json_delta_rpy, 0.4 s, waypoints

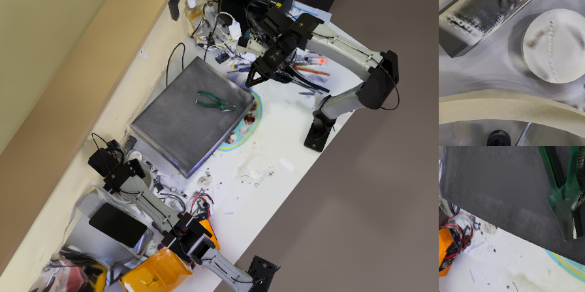R 275 -251 233, 37 64 -67, -3 -71 -70, 42. L 526 141 74, 23 -25 -94, -62 -78 5, 17. Camera 142 246 1198, 13 -27 -96, -90 -43 -1

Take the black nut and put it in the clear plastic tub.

{"right": {"position": {"x": 1.3, "y": -15.4, "z": 4.8}, "rotation": {"roll": -3.0, "pitch": -3.1, "yaw": 1.6}}, "left": {"position": {"x": 5.4, "y": 8.5, "z": -26.5}, "rotation": {"roll": 3.7, "pitch": 0.2, "yaw": 3.6}, "grip": 0.14}}
